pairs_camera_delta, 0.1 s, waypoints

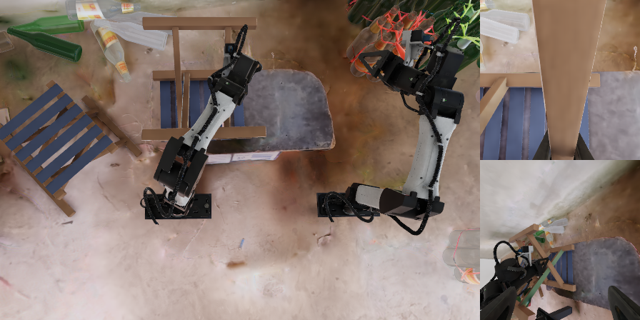R 338 -251 1027, -63 -51 58, 62 12 77, 92. L -38 -248 1222, -12 -37 92, 99 -4 11, 18. Camera 1290, 9 -20 -98

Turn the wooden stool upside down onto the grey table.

R: position x=+0 y=+0 z=+1 rotation rx=-0.2 ry=-0.3 rz=+0.1 grip=-1 | L: position x=+1 y=+0 z=+19 rotation rx=+0.3 ry=+0.9 rz=-1.2 grip=-18
